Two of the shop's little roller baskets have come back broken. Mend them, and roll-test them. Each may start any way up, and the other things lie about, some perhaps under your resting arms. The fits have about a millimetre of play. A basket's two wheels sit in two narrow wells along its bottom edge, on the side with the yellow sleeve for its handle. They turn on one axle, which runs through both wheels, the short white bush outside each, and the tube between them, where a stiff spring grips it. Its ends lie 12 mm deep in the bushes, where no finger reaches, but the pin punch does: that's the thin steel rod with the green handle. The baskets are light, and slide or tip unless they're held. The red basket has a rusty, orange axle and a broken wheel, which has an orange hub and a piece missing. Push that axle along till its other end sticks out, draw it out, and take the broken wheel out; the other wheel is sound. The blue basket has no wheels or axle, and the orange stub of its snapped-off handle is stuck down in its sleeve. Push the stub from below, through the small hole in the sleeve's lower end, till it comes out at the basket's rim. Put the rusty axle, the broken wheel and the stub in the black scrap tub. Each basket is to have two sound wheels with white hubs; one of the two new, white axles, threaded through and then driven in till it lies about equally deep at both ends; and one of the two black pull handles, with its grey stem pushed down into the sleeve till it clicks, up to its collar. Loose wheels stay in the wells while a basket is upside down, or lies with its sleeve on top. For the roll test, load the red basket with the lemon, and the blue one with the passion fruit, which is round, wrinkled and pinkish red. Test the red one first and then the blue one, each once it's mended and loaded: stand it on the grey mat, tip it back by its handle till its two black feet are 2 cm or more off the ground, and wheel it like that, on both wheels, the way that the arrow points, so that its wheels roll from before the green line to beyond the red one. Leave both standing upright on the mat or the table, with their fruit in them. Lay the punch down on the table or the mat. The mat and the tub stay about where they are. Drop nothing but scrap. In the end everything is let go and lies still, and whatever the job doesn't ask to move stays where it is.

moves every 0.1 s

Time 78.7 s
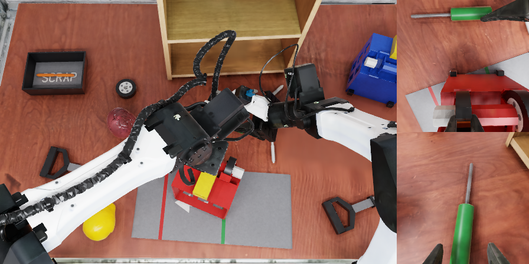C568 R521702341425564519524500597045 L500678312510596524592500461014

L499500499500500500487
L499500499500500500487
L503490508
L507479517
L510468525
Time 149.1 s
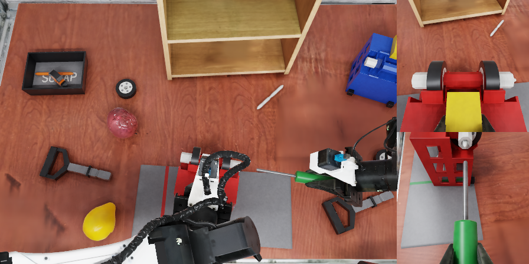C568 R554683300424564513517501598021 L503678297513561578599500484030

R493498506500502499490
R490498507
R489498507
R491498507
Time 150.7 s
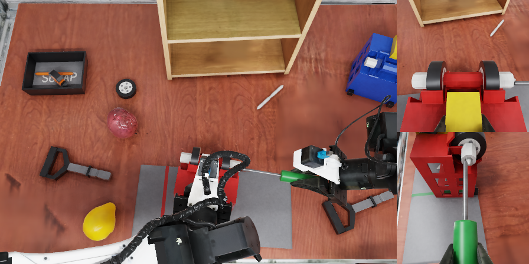C568 R546682300423563511517504599022 L503678297512561578599500484030

R501500505503501498490
R502500505502501498490
R502500505
R502501504
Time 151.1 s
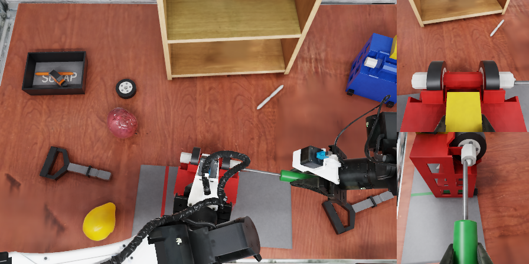C568 R546682300424564511517502599022 L503678297512561578599500484030

R502501504
R502501504
R502501504
R502501504
R502501504
R501501504
R501501503
R501500503
R501500503
R501501503
R501500502
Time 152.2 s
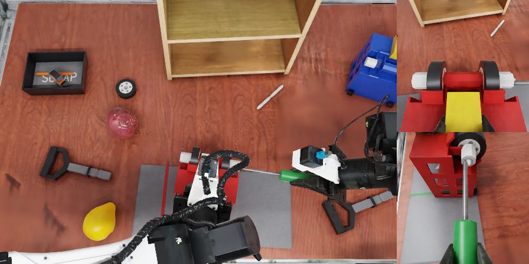C568 R546682301424564512517502599022 L502678298512561578599500484030

R501500502
R501500502
R501500502
R501500502
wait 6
R503501503
R505501504
R508502505
R506502505
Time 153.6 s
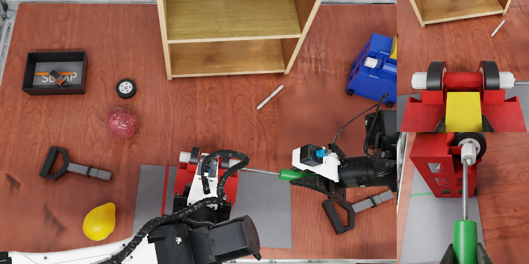C568 R547683302424565511516502599022 L502678298512561578599500485030

R504501504
R497497499
R490495488498497505490
R489495483496496506490
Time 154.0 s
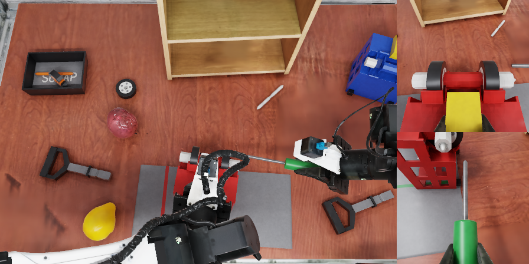C568 R550684307429568519521496598022 L502678298512561578599500485030

R489495480495495507490
R489495479495495507490
R489495478495495507490
R489495478495495507490
R489495478495495507490
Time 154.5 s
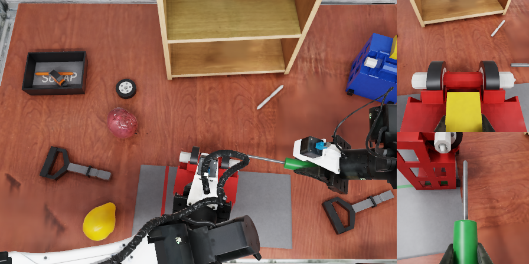C568 R549684307429568518521496598022 L502678298512561578599500485030

R490496480495496507490
R492498484495497506490
R495499489496498504490
R497499494498498503490
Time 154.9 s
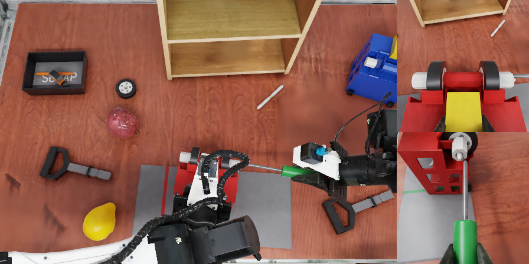C568 R547683303425565514518500598022 L502678298512561578599500485030

R498499497
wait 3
R502500499499501500490
R504500497
R502500498
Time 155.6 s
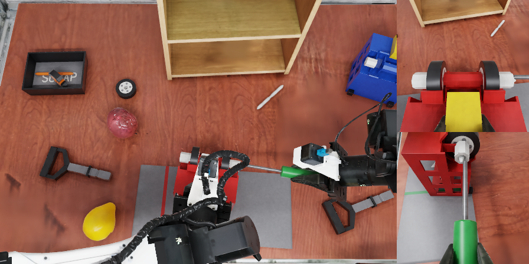C568 R547683303424564513517500599022 L502678297512561578599500484030

R500500498
R498500497
R497499497
R497499497
R498500498
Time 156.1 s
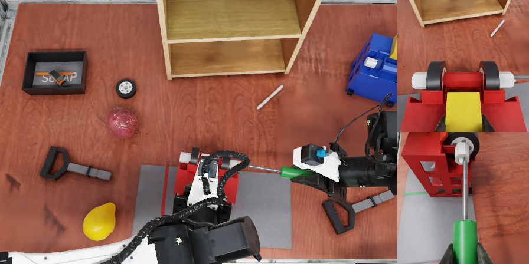C568 R547682302424564514518499598022 L502678297512561578599500484030

R498501498
R499501498
R499501498
R499501498
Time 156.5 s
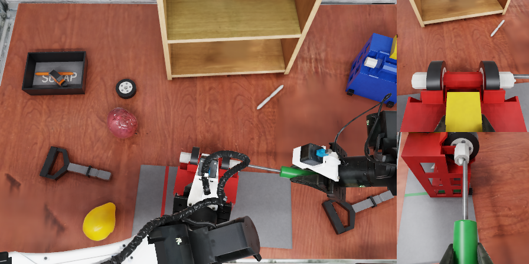C568 R546682302424564514518500598022 L502678297512561578599500484030

R500501498
hold
hold
R500501498
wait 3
R503501498
R506502497
R506502497
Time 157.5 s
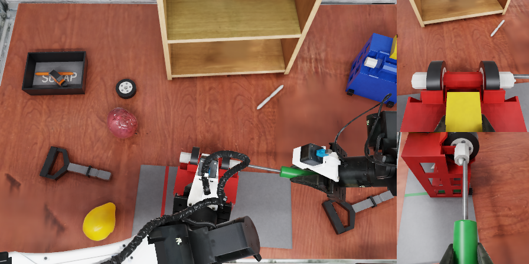C568 R547682302424564514518500598022 L502678297512561578599500484030

R504502497
R501501498
R499501497
R497501497499499500490
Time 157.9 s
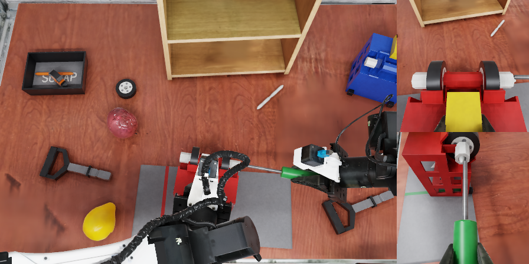C568 R547682302424564514518499598022 L502678297512561578599500484030

R498501497
R498501497
R498501497
R498501497
R498501497
R498501497
R498501497
R499501497
